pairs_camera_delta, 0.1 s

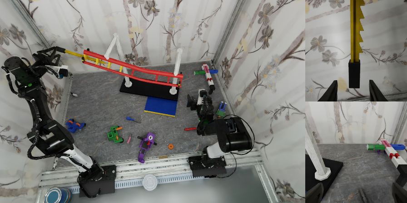R 270 -36 979, -8 -76 64, 100 -9 1, 97. L -465 -234 764, 38 -79 48, -22 43 88, 46. Camera 961, -2 -51 -86

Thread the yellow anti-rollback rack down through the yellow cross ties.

L: position x=+5 y=-9 z=+5 rotation rx=+0.2 ry=-0.5 rz=-0.6 grip=-1
